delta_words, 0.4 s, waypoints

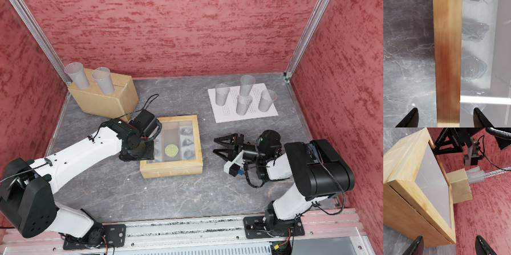R 88 698 379, -97 7 24, 1 -95 31, 52. L -186 723 357, -4 97 24, 100 2 9, 56. Camera 821, -1 83 55, 100 1 0

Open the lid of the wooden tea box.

R right 0 tipaway 0 close 1 L right 1 down 16 away 7 tipaway 2 cw 1 tipright 1 close 41
